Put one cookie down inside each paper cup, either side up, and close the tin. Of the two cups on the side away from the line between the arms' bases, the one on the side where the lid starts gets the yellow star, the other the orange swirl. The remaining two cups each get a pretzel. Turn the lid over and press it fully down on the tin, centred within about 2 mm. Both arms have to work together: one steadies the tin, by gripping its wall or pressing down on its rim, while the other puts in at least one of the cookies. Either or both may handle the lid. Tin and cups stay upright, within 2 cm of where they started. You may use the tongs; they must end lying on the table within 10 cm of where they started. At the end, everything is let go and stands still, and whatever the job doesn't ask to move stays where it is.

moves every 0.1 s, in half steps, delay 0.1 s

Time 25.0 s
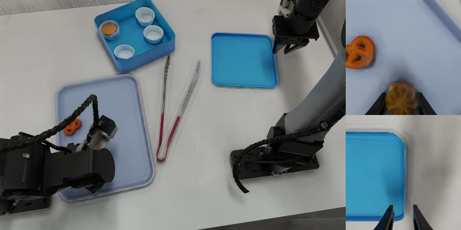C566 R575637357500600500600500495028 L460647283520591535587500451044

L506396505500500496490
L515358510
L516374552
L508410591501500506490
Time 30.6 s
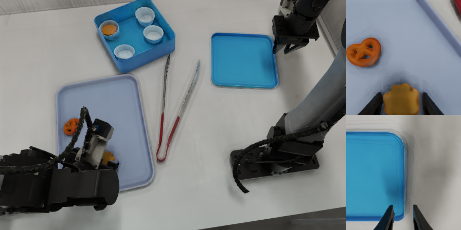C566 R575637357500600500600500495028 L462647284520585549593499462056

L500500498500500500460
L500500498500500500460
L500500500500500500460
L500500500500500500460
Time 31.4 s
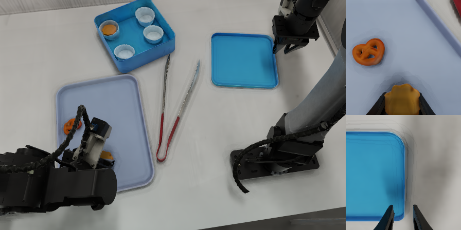C566 R575637357500600500600500495028 L462641284521585549593498462042

L510376537
L500404572499500506490
L496454608498502514490
L509480618498510514490
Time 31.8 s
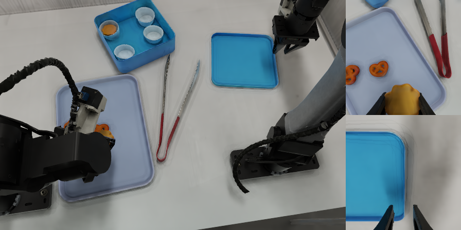C566 R575637357500600500600500495028 L464624295521584551595494469042

L528490628499516508490
L549486638500520500490
L562476648503522494490
L567470657505522491490
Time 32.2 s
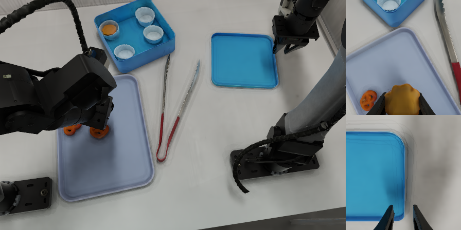C566 R575637357500600500600500495028 L464626317513587547596501471042

L566470659507522491490
L562472660509520491490
L558476658509518491490
L554478657507516493490
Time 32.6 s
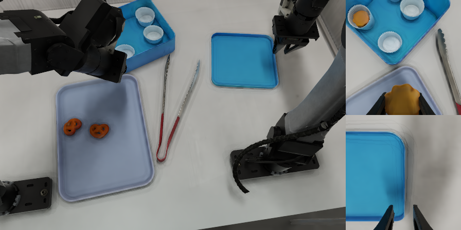C566 R575637357500600500600500495028 L470625342515587547595500468042

L549478655507514493490
L547480652507512495490
L538486639504512496490
L535490631502510498490
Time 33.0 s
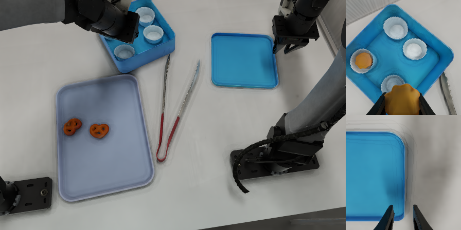C566 R575637357500600500600500495028 L476623368518585550594500466042

L529494616500510498490
L524496605500508498490
L520506589498508500490
L519512581498508500490
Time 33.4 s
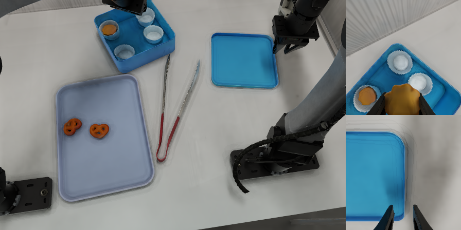C566 R575637357500600500600500495028 L480622387519584551594500466042

L515532560496508500490
L512546540496506500490
L506538519496506500490
L509520511498506498490
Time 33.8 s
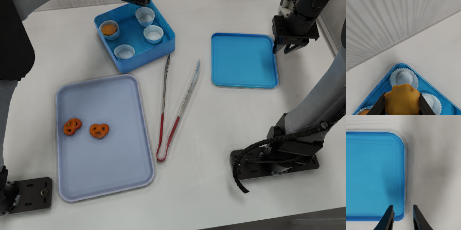C566 R575637357500600500600500495028 L480629394517586549594501465042

L511498513502506496490
L511490513505504494490
L511492513505504494490
L509494513503504494490
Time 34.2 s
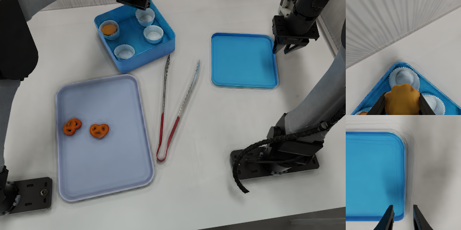C566 R575637357500600500600500495028 L481629394518586548593501464042

L509494513503504494490
L507496511
L503500506
L502504502
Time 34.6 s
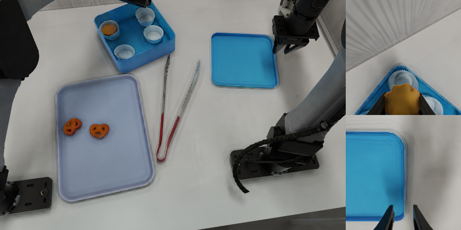C566 R575637357500600500600500495028 L481628395520585548593499462042

hold
hold
hold
hold
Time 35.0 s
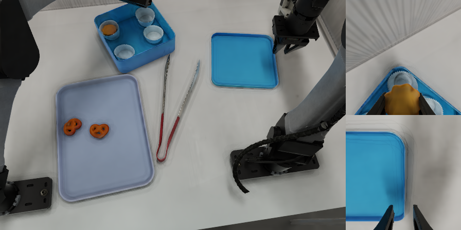C566 R575637357500600500600500495028 L482628395521585549593499462042

hold
L502516504
L507534511
L505550509
L503558506
L502546502
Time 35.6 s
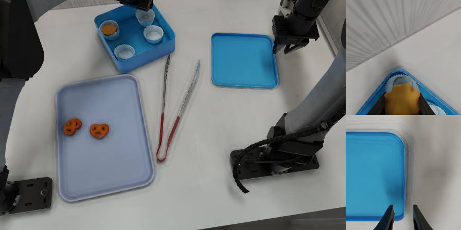C566 R575637357500600500600500495028 L482634397521585548593499462042

L502538500
L500526500
L500520498
L498514498500500500514
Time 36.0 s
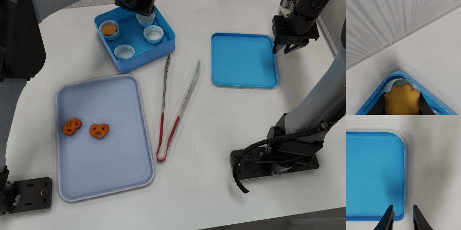C566 R575637357500600500600500495028 L483637397521584549593499462042

L498514496500500502506
L497516494498500502505
L497512494
L497510494
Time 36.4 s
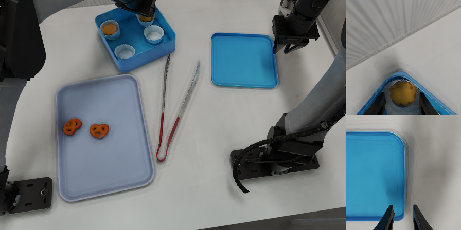C566 R575637357500600500600500495028 L483638397521584550593499462047

L498506496
hold
L500480498
L500460500
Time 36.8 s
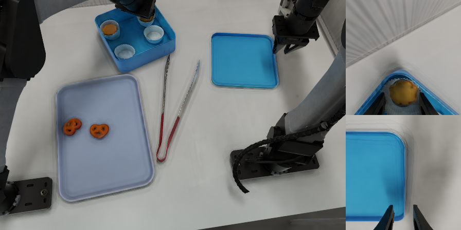C566 R575637357500600500600500495028 L483639397521585549593499462047

L498420496502500498500
L498378496504502496500
L482384462502506498500
L466394430498512502500
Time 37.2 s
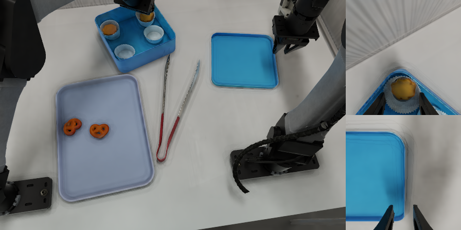C566 R575637357500600500600500495028 L482632396521585548592499461047

L450420394494516503500
L447440385491520505500
L442460375489524505500
L440468370489526505500
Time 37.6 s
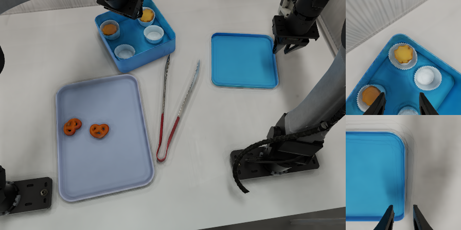C566 R575637357500600500600500495028 L473627377520590539589500454047

L437472364489528505500
L437470362491530505500
L438476360491530507500
L436486356489530509500
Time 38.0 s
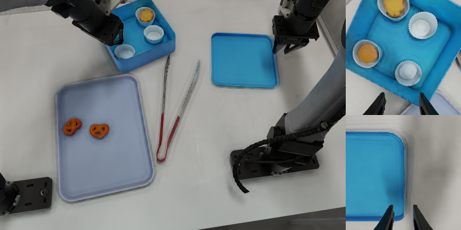C566 R575637357500600500600500495028 L461626355520593529582500442047

L434500354487530511504
L433508349486530513500
L433514347484530514506
L433516347484530514500
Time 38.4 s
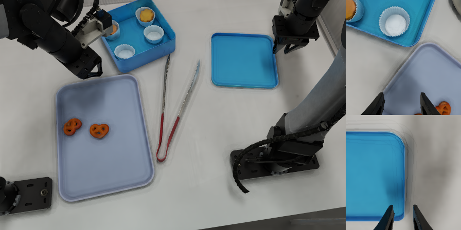C566 R575637357500600500600500495028 L449629332517597520573501432052

L434524354486528515500
L438534356484528514500
L454546394489522511500
L470554432491516509500
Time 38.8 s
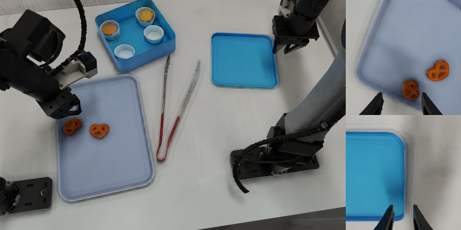C566 R575637357500600500600500495028 L440635310512599511564500423054

L486536468495508506500
L497514490
L504498502
L502496500
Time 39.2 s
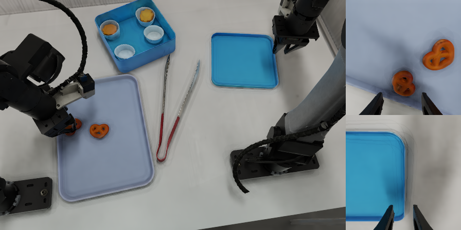C566 R575637357500600500600500495028 L438640307511599509562500421054

L498496496
L497496494
L497496494
L497496494
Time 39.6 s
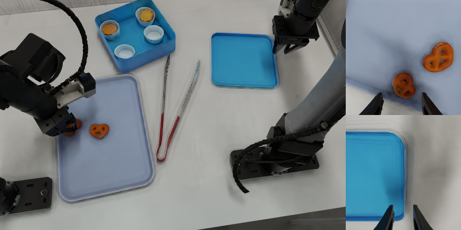C566 R575637357500600500600500495028 L438640307511599509561500421054

L496496496
L498496498
hold
hold
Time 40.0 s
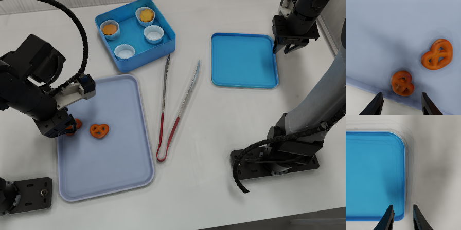C566 R575637357500600500600500495028 L438640306511599508561500421054

hold
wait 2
L502514502
L502528500502502498500
L502538500
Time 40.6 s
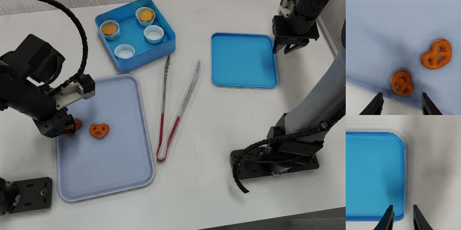C566 R575637357500600500600500495028 L438640306511599509561500421054

L500544498
L502538502
L504532504
L504522502
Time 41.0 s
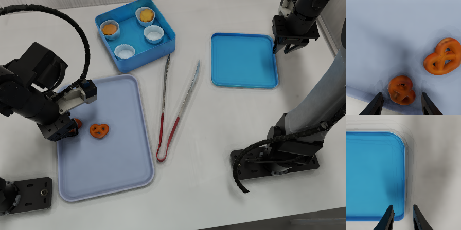C566 R575637357500600500600500495028 L438645306511599509560500420054

L502516502
L500512500
L498512498
L498514496
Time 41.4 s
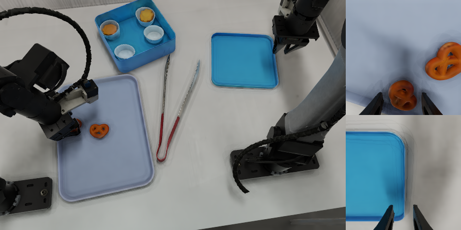C566 R575637357500600500600500495028 L438645306512599510560501420054

L496514496496500502496
L496512496
L498506498
hold
